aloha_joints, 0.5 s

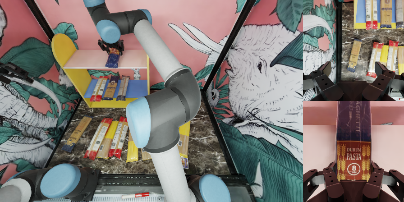R joints -148 -53 38 -93 -100 27, 629 199 437, 35 2 -94, 7 -100 0, 58. L joints -170 -119 97 -83 -92 6, 290 485 486, 26 1 -97, 6 -100 0, 85. Camera -27 -59 798, 63 3 -77, 6 -100 1
[-2.974, -2.085, 1.701, -1.446, -1.601, 0.105, 1.00, -2.575, -0.934, 0.659, -1.619, -1.744, 0.466, 0.68]

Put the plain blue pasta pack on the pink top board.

[-2.974, -2.085, 1.701, -1.446, -1.601, 0.105, 1.00, -2.577, -0.932, 0.644, -1.603, -1.737, 0.474, 1.00]
